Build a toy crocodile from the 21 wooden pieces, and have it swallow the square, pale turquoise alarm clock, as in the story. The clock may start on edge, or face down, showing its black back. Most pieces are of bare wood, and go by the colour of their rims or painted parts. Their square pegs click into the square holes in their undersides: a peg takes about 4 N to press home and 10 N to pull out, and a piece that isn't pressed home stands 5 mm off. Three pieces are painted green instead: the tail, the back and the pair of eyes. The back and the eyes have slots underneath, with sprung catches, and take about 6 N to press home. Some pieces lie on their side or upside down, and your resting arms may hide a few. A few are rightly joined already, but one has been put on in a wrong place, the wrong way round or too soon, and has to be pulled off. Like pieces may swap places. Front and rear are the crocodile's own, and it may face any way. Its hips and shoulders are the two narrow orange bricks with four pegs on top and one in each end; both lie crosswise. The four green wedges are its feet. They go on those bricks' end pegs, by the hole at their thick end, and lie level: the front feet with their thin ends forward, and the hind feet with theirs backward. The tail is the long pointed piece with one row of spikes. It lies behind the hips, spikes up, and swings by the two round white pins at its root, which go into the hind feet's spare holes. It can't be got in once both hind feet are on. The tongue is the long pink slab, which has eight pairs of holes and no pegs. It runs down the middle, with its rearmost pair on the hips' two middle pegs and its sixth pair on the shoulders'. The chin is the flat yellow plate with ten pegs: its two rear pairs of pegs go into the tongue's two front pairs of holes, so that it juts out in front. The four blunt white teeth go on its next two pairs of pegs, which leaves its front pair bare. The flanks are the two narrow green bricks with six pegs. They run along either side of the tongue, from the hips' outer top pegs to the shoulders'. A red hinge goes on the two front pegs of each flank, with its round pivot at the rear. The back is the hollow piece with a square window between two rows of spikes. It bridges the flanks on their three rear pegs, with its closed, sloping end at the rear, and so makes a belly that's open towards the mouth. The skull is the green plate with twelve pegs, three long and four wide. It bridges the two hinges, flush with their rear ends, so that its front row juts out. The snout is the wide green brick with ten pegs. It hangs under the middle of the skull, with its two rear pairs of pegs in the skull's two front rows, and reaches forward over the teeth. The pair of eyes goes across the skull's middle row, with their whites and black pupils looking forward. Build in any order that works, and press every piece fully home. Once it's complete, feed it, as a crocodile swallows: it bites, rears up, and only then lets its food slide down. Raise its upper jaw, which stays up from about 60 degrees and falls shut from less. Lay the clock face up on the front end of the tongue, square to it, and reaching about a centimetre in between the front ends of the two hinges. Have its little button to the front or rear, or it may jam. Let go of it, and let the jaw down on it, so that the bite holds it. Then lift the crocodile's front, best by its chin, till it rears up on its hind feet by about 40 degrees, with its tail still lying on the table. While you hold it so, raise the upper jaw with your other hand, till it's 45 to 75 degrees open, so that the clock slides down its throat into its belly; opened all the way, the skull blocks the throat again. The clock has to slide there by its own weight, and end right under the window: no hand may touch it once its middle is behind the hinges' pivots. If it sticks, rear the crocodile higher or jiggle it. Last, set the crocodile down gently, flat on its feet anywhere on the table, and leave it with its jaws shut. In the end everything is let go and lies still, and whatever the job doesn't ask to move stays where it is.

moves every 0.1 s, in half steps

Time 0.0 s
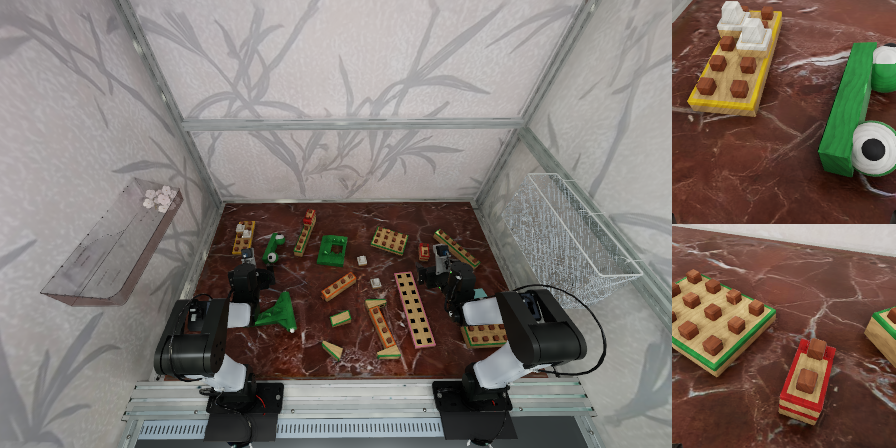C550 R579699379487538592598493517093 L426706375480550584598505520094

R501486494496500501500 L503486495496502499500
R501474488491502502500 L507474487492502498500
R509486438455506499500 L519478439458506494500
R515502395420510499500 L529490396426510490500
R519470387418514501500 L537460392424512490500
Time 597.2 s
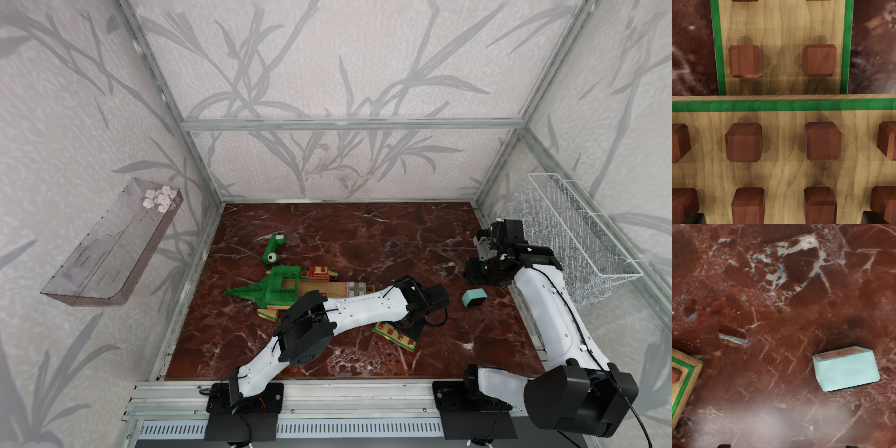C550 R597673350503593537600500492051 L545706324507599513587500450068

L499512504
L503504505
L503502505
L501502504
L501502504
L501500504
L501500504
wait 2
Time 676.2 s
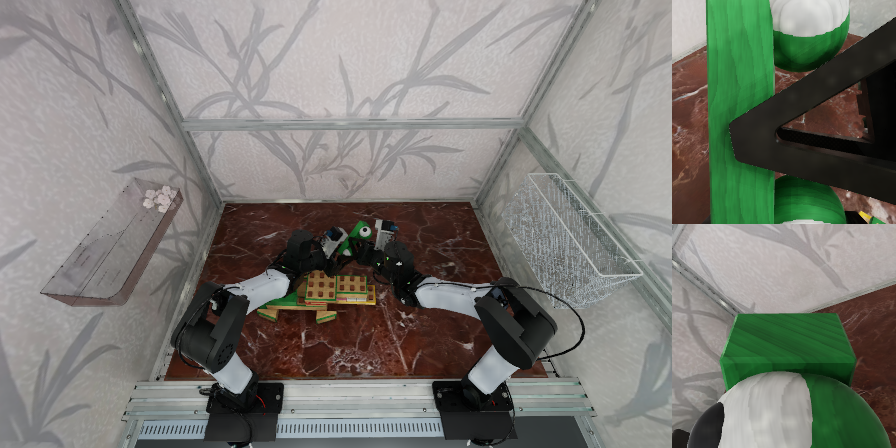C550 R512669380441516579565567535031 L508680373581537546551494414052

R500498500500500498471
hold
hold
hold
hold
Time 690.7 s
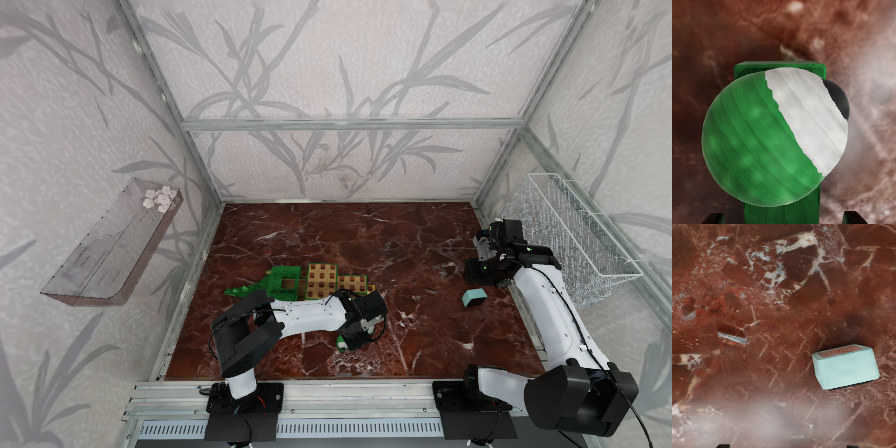C550 R597674350503593537600500491051 L512716319512599506550499413052

L505514505
L507506506
L509502506
L509500506
L507500506
L507500506
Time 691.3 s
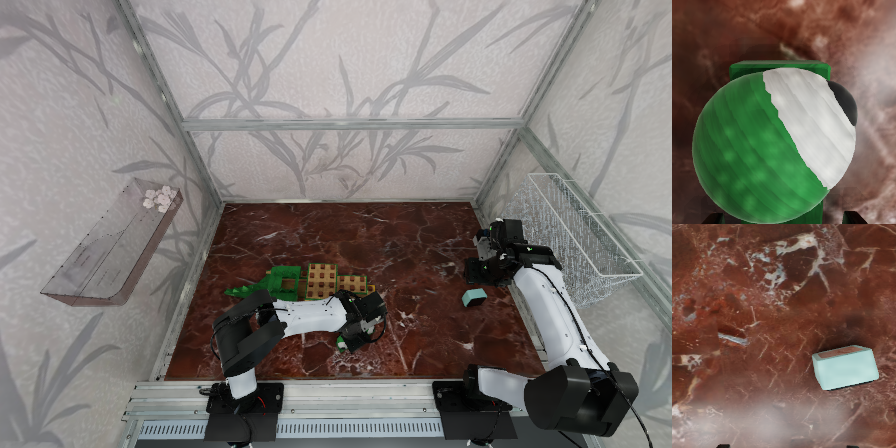C550 R597673350503593537600500491051 L512717319512599506550499413052

L507500506
L505500503
L504500501
hold
L501498502500500500460
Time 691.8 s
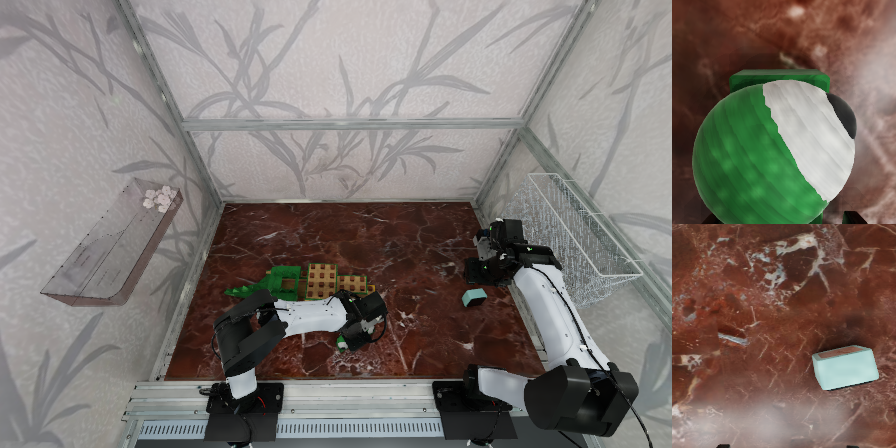C550 R597673350503593537600500491051 L512718319512599506550499413043

L500498502500500500460
L500498500500500500466
L502498500500500500470
L502498500500500500470
L500498500500500500470
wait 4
L500490500
L500480500
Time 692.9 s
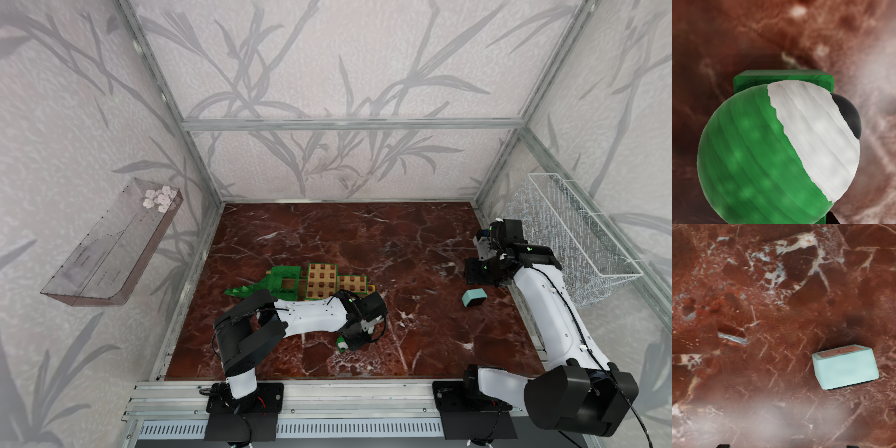C550 R597673350503593537600500491051 L512718319512599507550500413031

L490458498499498504490
L483434496496496507490
L464402497493486511490
L445378497492478515490
L440358508493470511490
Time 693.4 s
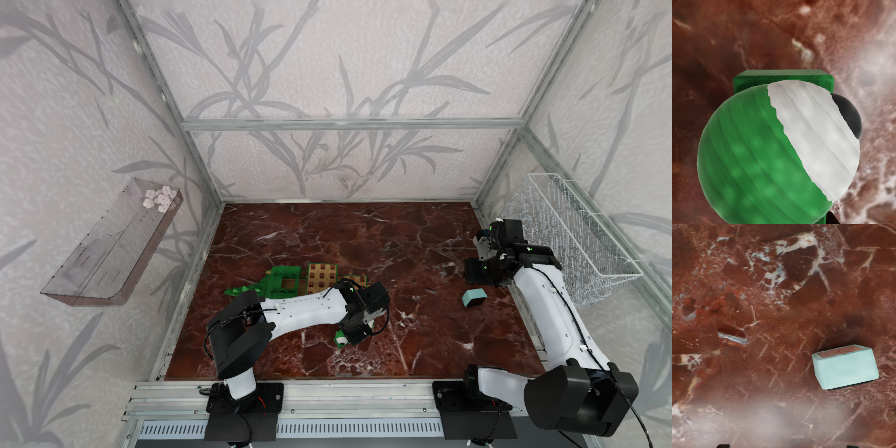C550 R597673350503593537600500491051 L510704320508600504554500416031

L440352516495466511490
L446358526497460505490
L453368534500456502490
L447398549502446500490
L445422565505436497490
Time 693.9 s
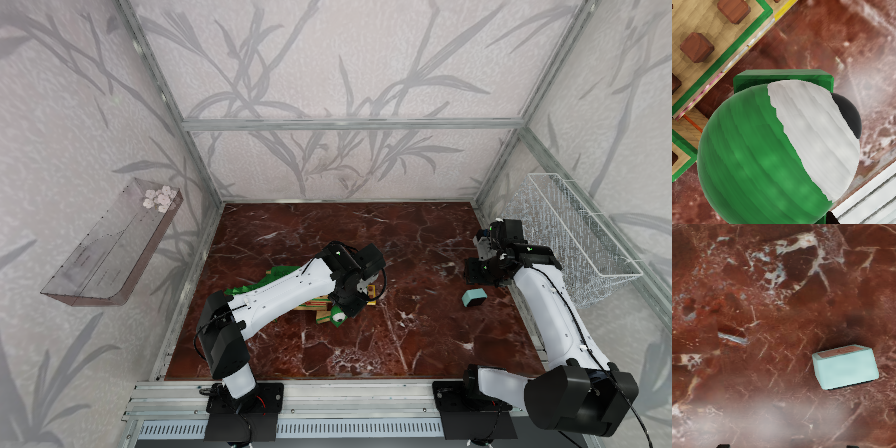C550 R597673350503593537600500491051 L505679329509599507574498433031

L436456577504426499490
L434478587505420497490
L434500593505420497490
L437516598505420497490
L447530590505432497490
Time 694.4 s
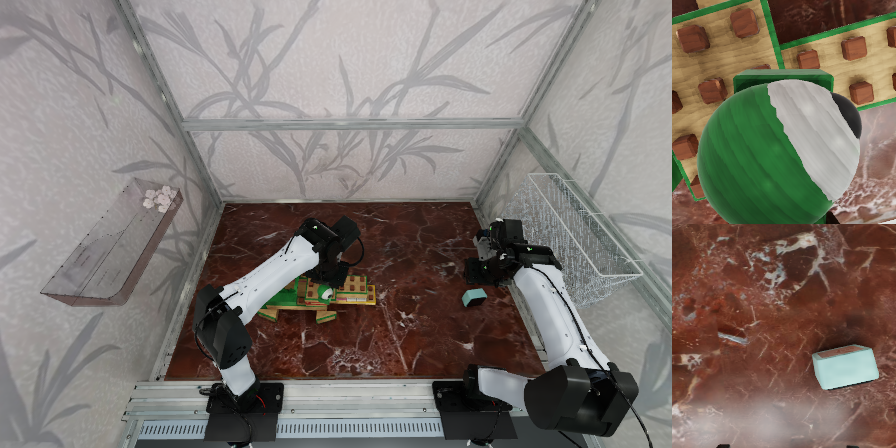C550 R597673350503593537600500491051 L492677346504599511597498475031

L458536580507444496490
L472538555507464498490
L480542532504478501490
L487536513501488502490
L487528503499494504490
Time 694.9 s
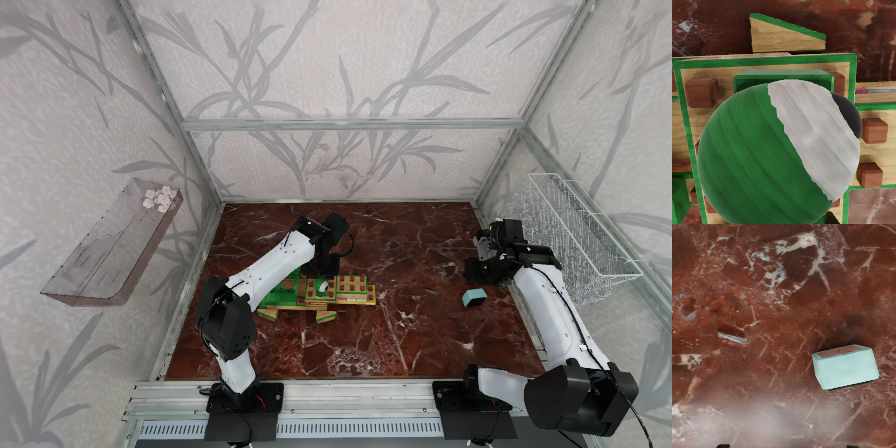C550 R597673350503593537600500491051 L488684353503599512600498493031

L489516503
L490510506
L490508506
L490508506
L491508504
L491508504
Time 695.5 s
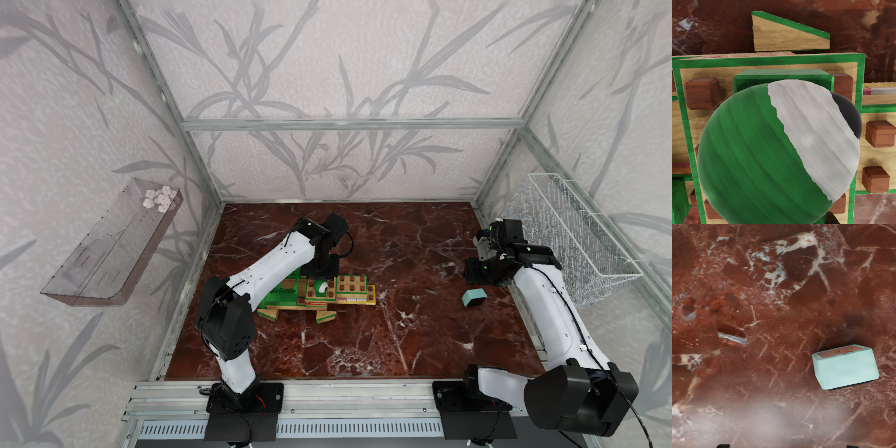C550 R597673350503593537600500491051 L487685353502599512600498494031

L491506504
L495502505
L497500503
hold
hold
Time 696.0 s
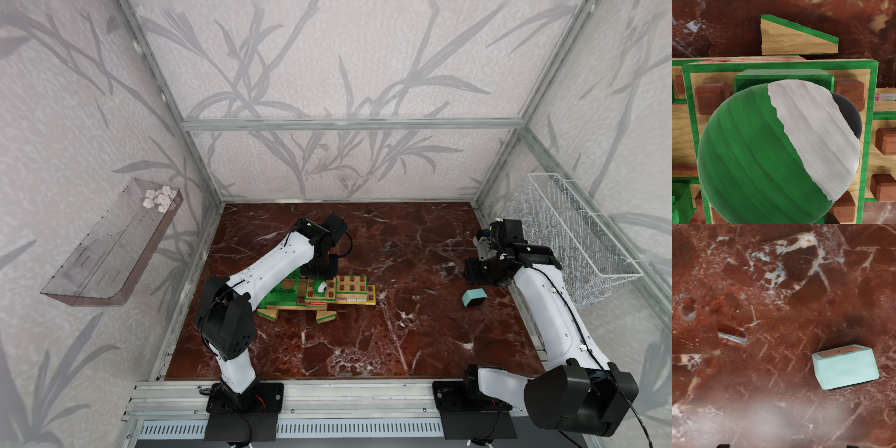C550 R597673350503593537600500491051 L486685354501599512600499495031

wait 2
L500506500
L502512500500498498490
L500516498500498500490
L500514498
L500506500
hold
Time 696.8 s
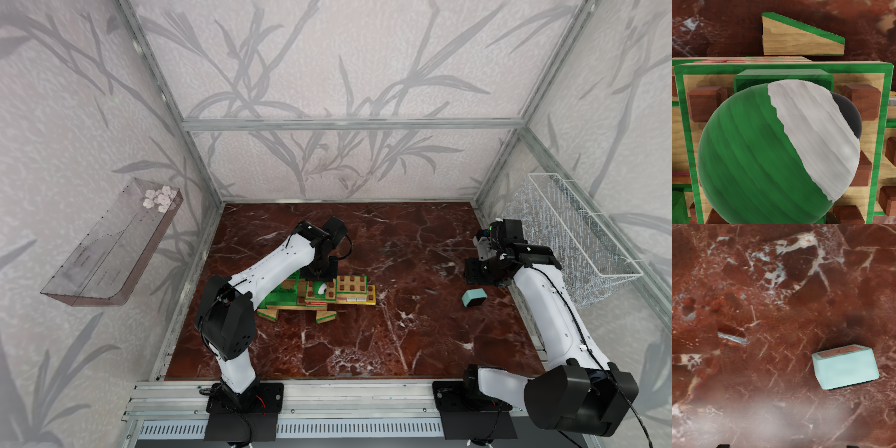C550 R597673350503593537600500491051 L486688354501599512600500496031

L499502496498500501490
L498502491496500501490
L498504491
L497506489493502502490
L499504494496502501490
L501500496498502500490
L502498499
L502496500500502500490
L502496499
L502496499
L502496499
L502496499
L502496499
L502496499
L502496500
L502496500
L504496501
L504496501
L501496502
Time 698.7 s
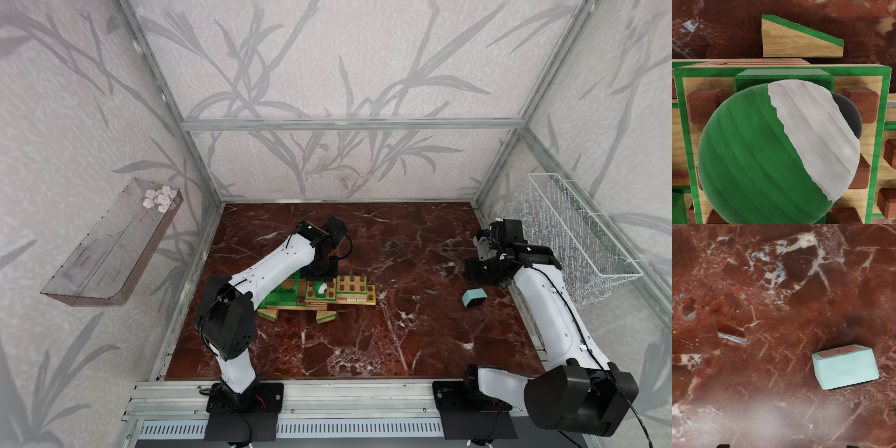C550 R597673350503593537600500491051 L486688354501599513600499496031

hold
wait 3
L498520491493500502490
L494540484488500505490
L486554472482500508490
L478562462476500513490
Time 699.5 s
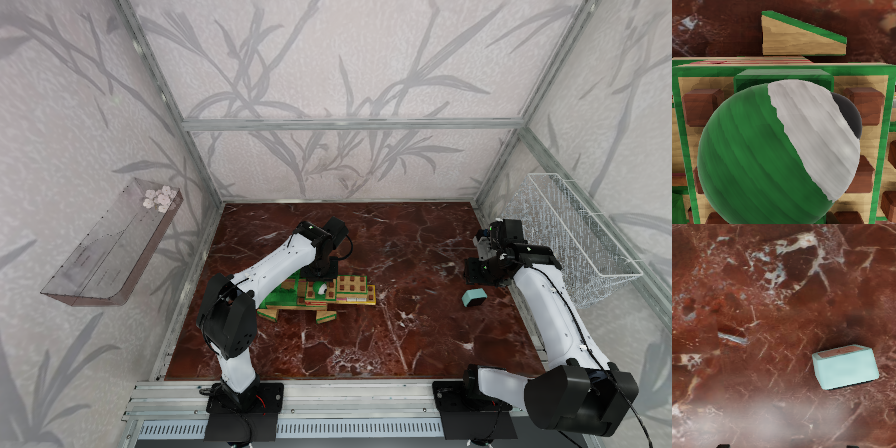C550 R597673350503593537600500491051 L486689354500599511600500496031

L472576448467500517490
L468584439462500520490
L468584439462500520490
L467582441462500520490
L467580441462500520490
L467580441464500520490
L477558459474500514490
L487536478486500507490
L494514492495500503490
L503492505505500497490
L503494503
L503496503
L502496500
L500496500
L500496500
L500496500
L500496500
L500496500
L500496500
L500496500
L500496500
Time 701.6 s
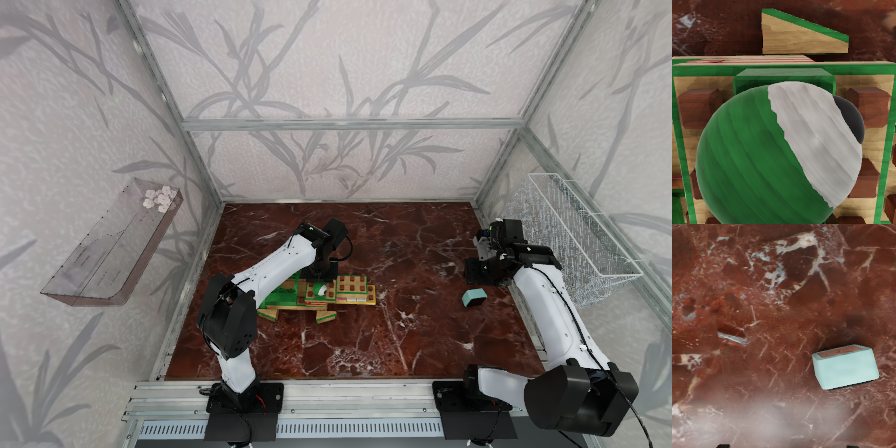C550 R597673350503593537600500491051 L486690353500599511600500496031

hold
hold
hold
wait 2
R509512490486494497500 L502500500500500500514
R515524481473490493500 L502502500500502502506
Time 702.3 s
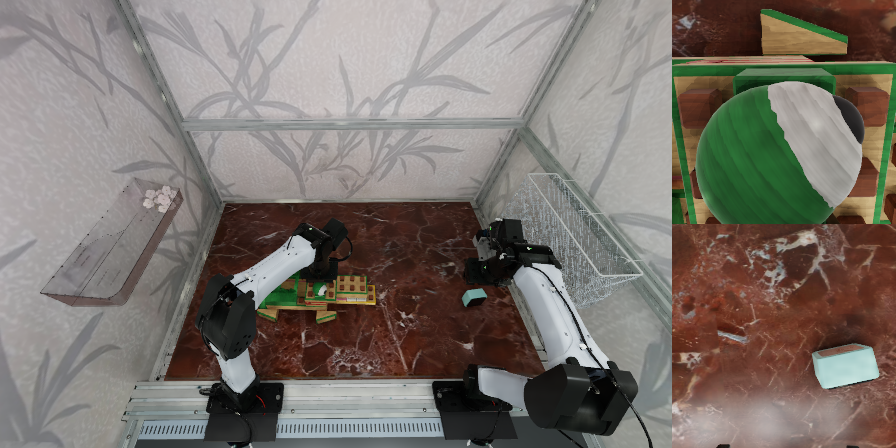C550 R597674350503594535600500492051 L486690354501599512600500496035

R526542478449484492512 L502502500500502502505
R537554476431480489512 L500504498
R545562482418478490517 L499496496
R550566481411474493510 L499486496
R550566488416476498514 L496466491
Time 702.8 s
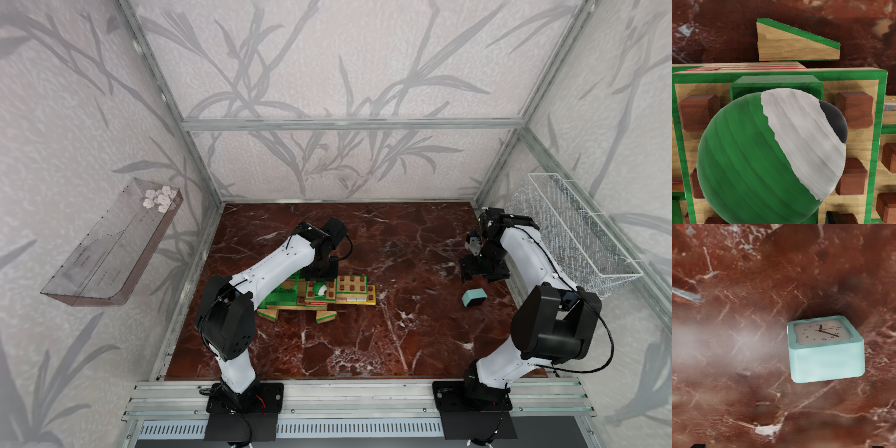C550 R604687353505600493600495504075 L487688354502599514600499495037

R547564491421476502509 L495450488495500505500
R539560491440482502509 L495452486495500505500
R529556493454486503505 L495460488495498505500
R515538481470492503500 L493484486492498506500
R508524477481496504500 L491498486492498506500
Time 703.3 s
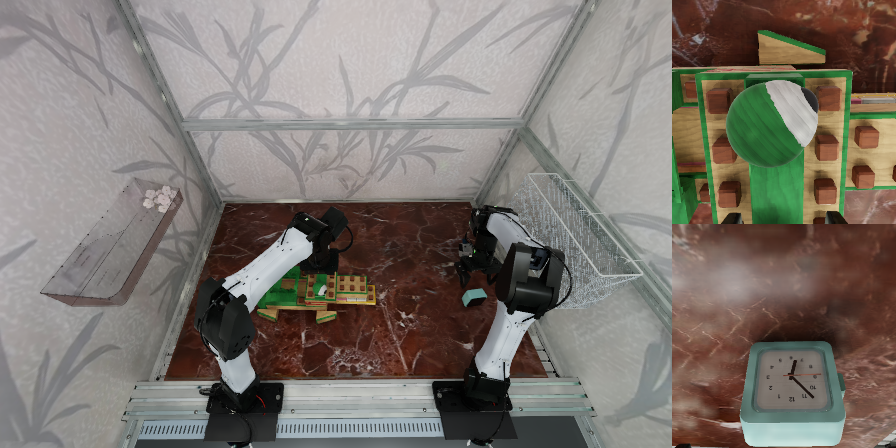C550 R610701357505594466599499512086 L487679355503599515600498495037

R502508476485498501500 L493504488492498506500
R502504476487498501500 L496506491495498505500
R501504478487498501500 L496506491495498505500
R499504477487498501500 L498506493495498505500
R499504477487498501500 L497504495
